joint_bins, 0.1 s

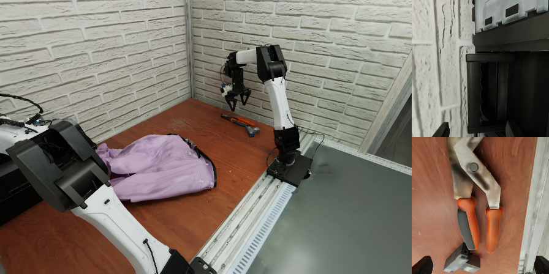R joints -27 123 107 -81 3 -20, 342 -491 93, -14 2 -99, -12 -99 0, 91. L joints 14 129 123 -26 26 96, 626 383 246, 84 -24 -48, -50 -2 -87, 50. Camera -159 406 606, 51 -63 -58, -78 -63 0

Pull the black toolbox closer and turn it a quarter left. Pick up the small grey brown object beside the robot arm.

128 129 120 137 128 130 255 127 133 127 140 124 127 140
